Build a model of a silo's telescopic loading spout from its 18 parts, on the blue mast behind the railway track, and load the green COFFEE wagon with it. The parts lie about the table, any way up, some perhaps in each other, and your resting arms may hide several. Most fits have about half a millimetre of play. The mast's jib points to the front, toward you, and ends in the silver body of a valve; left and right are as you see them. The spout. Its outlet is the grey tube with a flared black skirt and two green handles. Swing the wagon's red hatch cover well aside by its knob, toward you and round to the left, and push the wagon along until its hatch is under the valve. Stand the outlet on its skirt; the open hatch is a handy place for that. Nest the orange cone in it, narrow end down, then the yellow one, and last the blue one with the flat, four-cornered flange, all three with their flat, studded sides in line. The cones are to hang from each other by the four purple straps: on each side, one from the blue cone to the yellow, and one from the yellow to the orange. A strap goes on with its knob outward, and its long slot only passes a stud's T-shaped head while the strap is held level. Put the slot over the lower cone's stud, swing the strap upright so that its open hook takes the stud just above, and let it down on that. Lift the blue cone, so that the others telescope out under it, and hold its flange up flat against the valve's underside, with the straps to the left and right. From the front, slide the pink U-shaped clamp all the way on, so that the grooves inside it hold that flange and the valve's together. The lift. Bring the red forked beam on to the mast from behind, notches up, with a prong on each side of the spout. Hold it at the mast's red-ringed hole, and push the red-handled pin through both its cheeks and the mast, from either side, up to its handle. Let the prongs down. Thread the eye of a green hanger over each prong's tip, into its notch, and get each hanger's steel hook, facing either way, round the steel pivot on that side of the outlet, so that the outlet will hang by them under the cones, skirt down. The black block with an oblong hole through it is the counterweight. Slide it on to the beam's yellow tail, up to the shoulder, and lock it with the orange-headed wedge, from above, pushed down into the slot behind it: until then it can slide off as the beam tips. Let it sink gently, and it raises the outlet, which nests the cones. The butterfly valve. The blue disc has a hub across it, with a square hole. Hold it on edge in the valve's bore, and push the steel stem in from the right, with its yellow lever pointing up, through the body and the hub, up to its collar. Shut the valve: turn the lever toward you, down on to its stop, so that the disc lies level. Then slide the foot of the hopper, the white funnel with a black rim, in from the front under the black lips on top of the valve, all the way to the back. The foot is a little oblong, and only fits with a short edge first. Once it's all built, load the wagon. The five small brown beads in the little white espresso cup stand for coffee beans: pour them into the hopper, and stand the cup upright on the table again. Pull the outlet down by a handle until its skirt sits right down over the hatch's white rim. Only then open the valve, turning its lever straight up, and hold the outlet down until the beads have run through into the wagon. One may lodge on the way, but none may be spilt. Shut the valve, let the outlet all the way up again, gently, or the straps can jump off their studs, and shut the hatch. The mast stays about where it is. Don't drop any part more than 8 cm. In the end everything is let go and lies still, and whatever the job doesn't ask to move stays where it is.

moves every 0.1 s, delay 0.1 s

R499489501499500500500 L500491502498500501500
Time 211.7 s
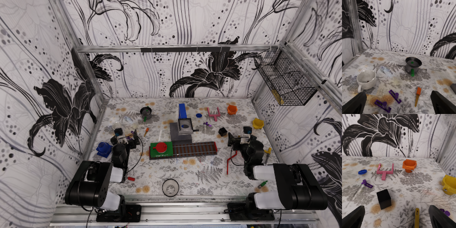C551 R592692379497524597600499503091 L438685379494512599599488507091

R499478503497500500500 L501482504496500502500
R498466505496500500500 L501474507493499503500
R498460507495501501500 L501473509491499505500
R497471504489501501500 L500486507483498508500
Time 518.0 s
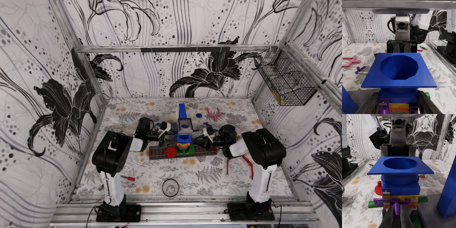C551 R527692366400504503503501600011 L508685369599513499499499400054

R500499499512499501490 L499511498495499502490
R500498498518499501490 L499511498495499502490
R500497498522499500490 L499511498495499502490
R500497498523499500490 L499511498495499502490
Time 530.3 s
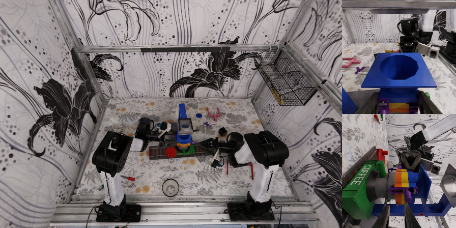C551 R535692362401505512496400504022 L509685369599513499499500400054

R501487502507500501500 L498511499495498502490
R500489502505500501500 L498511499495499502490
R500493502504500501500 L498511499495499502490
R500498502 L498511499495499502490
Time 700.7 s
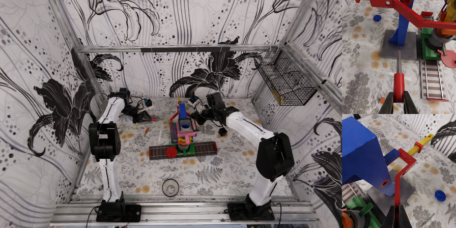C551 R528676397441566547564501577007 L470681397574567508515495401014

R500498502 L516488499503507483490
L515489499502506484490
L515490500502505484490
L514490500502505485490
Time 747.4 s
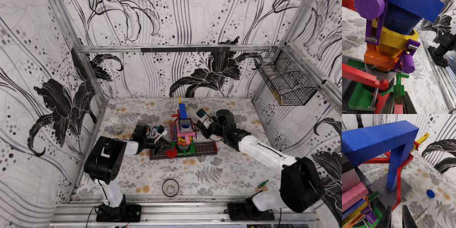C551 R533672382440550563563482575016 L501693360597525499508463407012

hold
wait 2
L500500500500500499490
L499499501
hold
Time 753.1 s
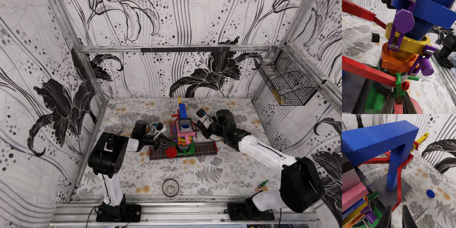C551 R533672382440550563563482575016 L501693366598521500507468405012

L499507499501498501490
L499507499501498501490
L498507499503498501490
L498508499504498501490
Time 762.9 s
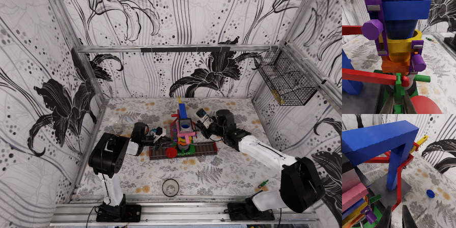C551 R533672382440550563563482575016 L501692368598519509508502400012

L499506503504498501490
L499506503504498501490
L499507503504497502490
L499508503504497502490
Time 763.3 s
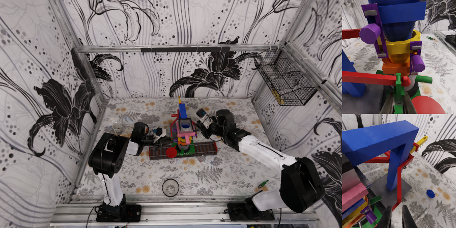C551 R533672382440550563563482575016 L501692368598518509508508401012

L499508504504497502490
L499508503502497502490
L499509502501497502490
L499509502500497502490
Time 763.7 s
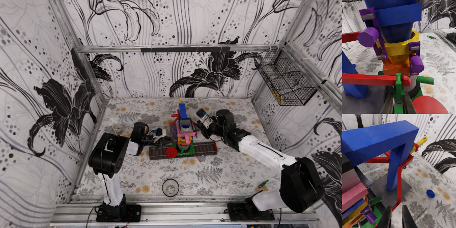C551 R533672382440550563563482575016 L501691369598518510507512401012

L499509502499497501490
L499509501498497501490
L499509501498498501490
L499509500497498501490
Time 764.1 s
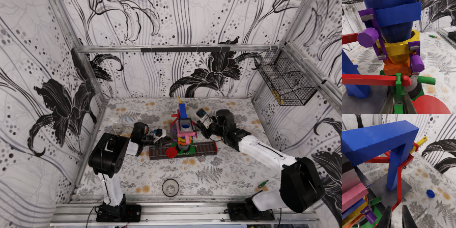C551 R533672382440550563563482575016 L501692369598518511508515401012

L500507500497499501490
L500504499
hold
hold
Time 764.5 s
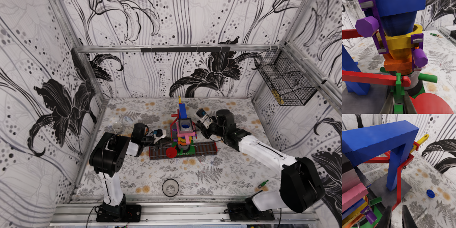C551 R533672382440550563563482575016 L500693369597519513510513401012

hold
R509510492496496501500 L500501498495501500490
R517520484493492501500 L500501497492501500490
R519523482492491501500 L500501497492501500490
R515528478492486502505 L500500498491501500490
R510529477493482505505 L501498498491501499490
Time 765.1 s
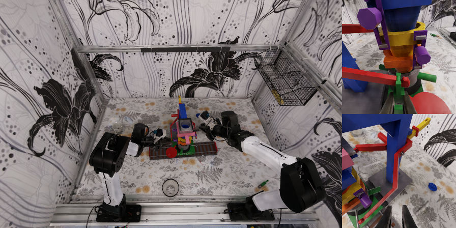C551 R539678380438553558561487578017 L500695369597520512511507401012

R505524479494484505500 L501497498492502499490
R505527477496482507500 L501497498491502499490
R503529475497479509500 L501497497489502499490
R503532468499477510505 L500497497488502499490
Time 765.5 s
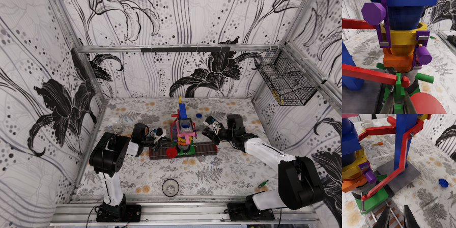C551 R543686376429553547551493586020 L500695368597520511511500401012

R503529468500478511505 L500497497488502499490
R498519470502480511500 L500497498490501500490
R493512474503483511500 L500497498491501500490
R490509477503486510500 L500497499492501500490
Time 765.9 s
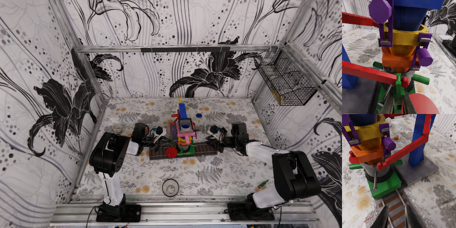C551 R546696368419548533537499593024 L501695368598520507509491401012

R489509479502488508500 L500497499493501500490
R491508482501490507500 L499497499493501500490
R492506485500492506500 L499497499494500500490
R494506486499493506500 L499497500495500500490
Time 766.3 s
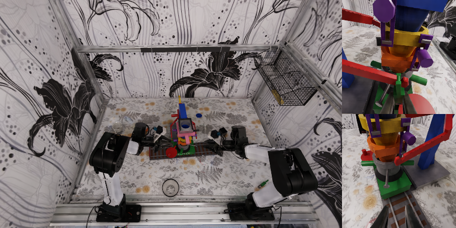C551 R544698364413542527529498596024 L501695367598520505508485401012

R494507486499493505500 L499497500495500500490
R496506487498495504500 L499497499493500500490
R496505489498496503500 L499497498490501499490
R497503490498497503500 L499497497488501499490
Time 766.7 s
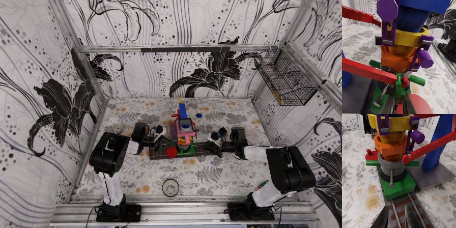C551 R543699363411539525526498597024 L501695367598520504508481402012

R498503491497497502500 L499497497487501499490
R498504491496497502500 L499497497487500499490
R498504491496497502500 L499497498486500499490
R498504491496498502500 L499497499490500500490
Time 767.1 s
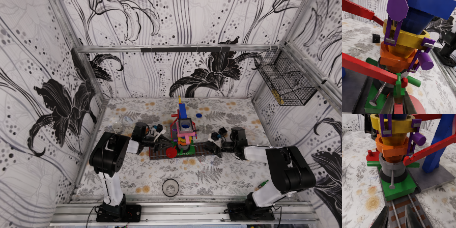C551 R543699363410537524525497597024 L501695366598520501507470405012

R499504493496498501500 L499498500493500500490
R500503496 L499498501496500500490
L499498501
L499498501
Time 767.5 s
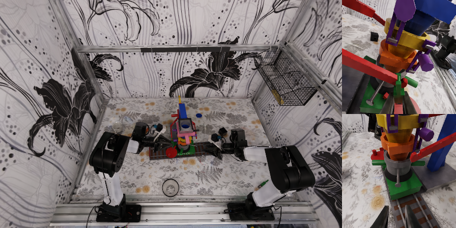C551 R543701360410537521523501597024 L501695365598519500507464407012

R500498502 L499498502
R500497503 L499498502
R500497503 L499498501
R500497503 L499498501
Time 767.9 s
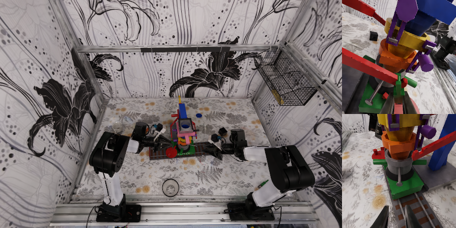C551 R543701360409537520523502597024 L501695365598519499506462408012

R500497503 L499498501
R500497503 L499498501
R500498502 L500498501
L500499501
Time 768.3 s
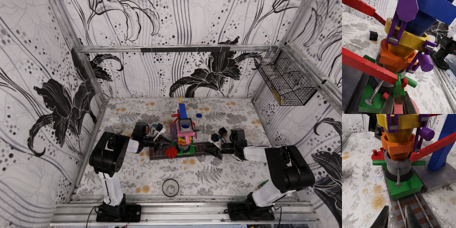C551 R543700360409537520523501597024 L501695365598519499506462408012

L500498501
hold
R493500502
R486500503
R481499506
R479501508501502499500
R481501511501504499500
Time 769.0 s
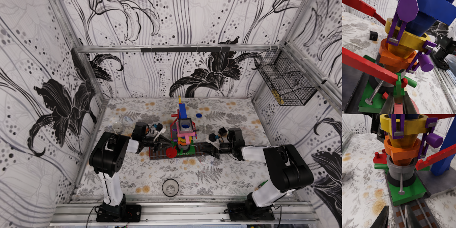C551 R539700360409537518520501598024 L501695365598519499506462408012

R483501511501504499500
R486500511501504500500
R488500511501504500500
R493500511501502500500
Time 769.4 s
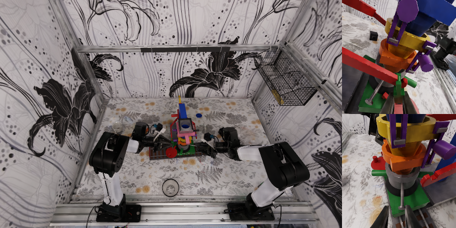C551 R533700361409537519520501598024 L501695365598519499506462408012

R496500511501500499500
R499500511501498499492
R501502508500496499492
R501505505499495499492
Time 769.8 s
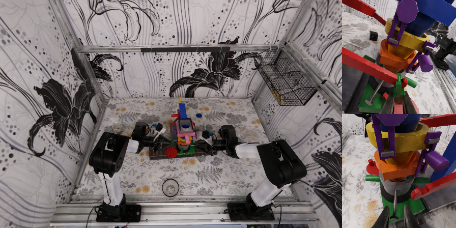C551 R531699365409536518519499598020 L501694365598519499506462408012

R502506503498494499500
R502505502498494499500
R502504502498494500500
R502505501498494500500
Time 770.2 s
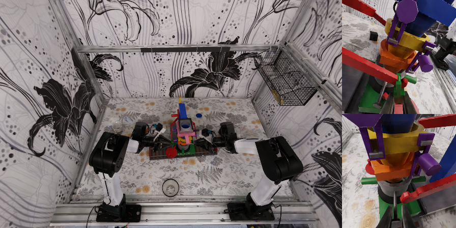C551 R531699367408537513514499599015 L501694365598519499506462408012

R502506501498494500500
R501505501498494500500
R501505501498494500500
R501505500498494499500
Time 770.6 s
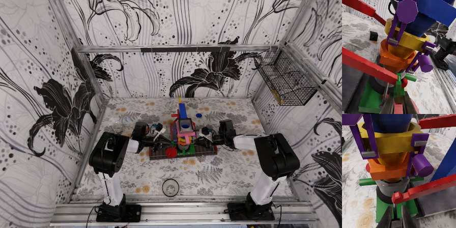C551 R532699369407537508508499600015 L501694365598519499506462408012

R502505500498494499500
R502505498498496500500
R502506497498497500500
R502506495497499500500
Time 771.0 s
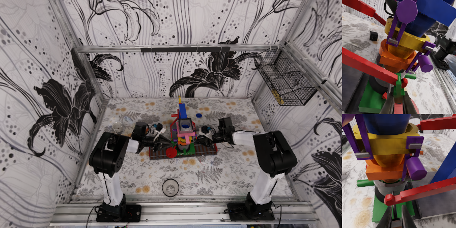C551 R531699370407537504504498600015 L501694365598519499506462408012

R501505496
R501504498
R501504498
R501504498
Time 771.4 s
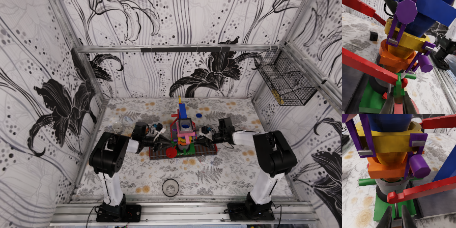C551 R532699369407537503503499600015 L501694365598519499506462408012

R501503498
R500502499
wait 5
L500501501502500500490
L500501502504500501490
L500501502506500501490
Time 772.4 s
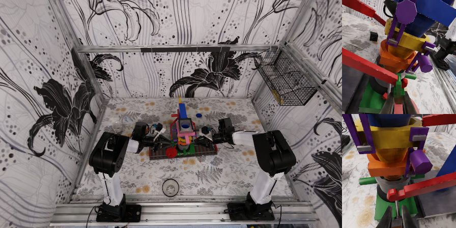C551 R532700369407537503503500600015 L501694365598519499506463407012

L500501503507500501490
L500501502507500501490
L500501502507500501490
L500501502507500501490
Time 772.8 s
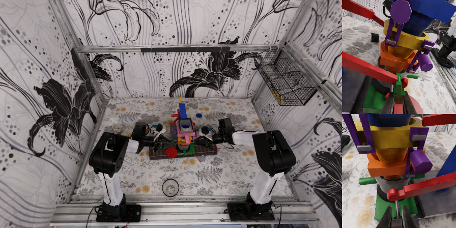C551 R532700369407537503503500600015 L501694365598520500506469405012

L500501502507500501490
L500501502506500501490
L500501502506500501490
L500501502506500500490
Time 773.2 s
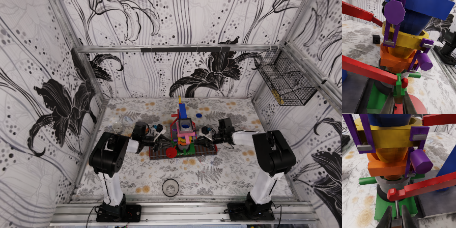C551 R532700369407537503503500600015 L501694366598520501506475403012

L500501502506500500490
L500502502506500501490
L499502502505500501490
L499503502505500501490
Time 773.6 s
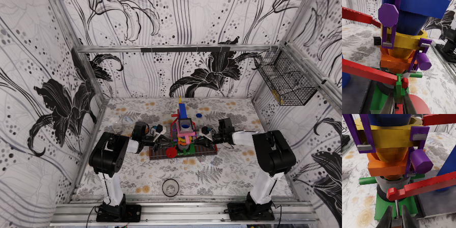C551 R532700369407537503503500600015 L501694367598520502506481402012

L500502502505500501490
L500502502505500501490
L500502502505500501490
L500502502505500500490
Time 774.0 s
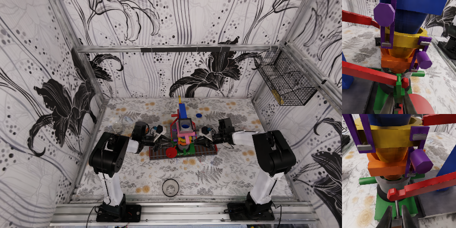C551 R532700369407537503503500600015 L501694367598521504507486401012

L499502502504500500490
L500502501503500500490
L500503501
L499503501
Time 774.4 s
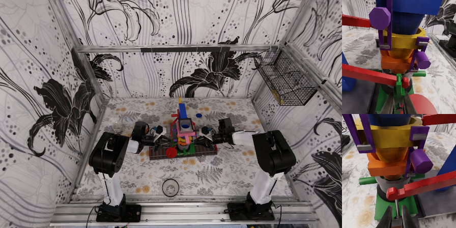C551 R532700369407537503503500600015 L501694367598520504506491401012

L499504501
L499504500
L499504500
L499504500
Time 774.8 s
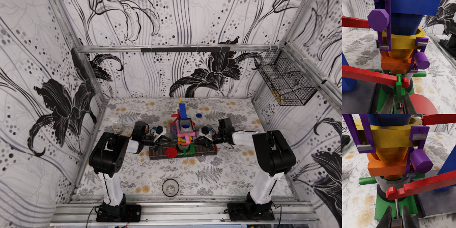C551 R532700369407537503503500600015 L501694368598520504506492400012

L499504500
L499504500
L500504500
L500504500
L500503500
L500503500
L500502500
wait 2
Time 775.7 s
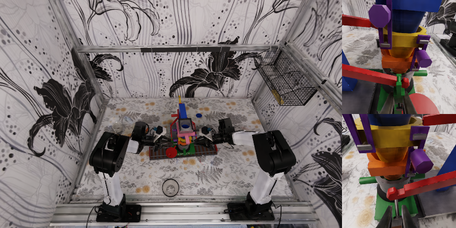C551 R532700369407537503503500600015 L501694368598520505506492401012

hold
hold
R500500500500500500511
R500500500500500500511
R500500500500500500507
